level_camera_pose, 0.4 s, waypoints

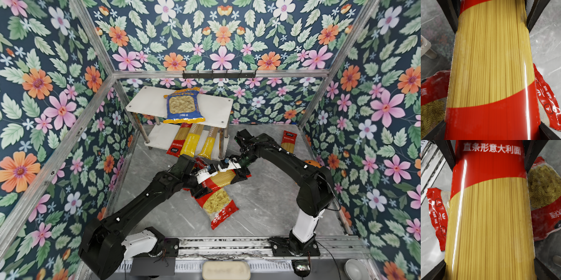R 81 730 377, -57 79 -23, -36 1 93, 76. L -21 738 338, 64 73 24, 36 -1 -93, 75. Camera 897, -1 78 63, 100 1 0
R520682344443579477464501593076 L495684334564573524536499407075

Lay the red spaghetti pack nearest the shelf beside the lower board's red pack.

R520682344443579477464501593036 L496684335564573524536500407035
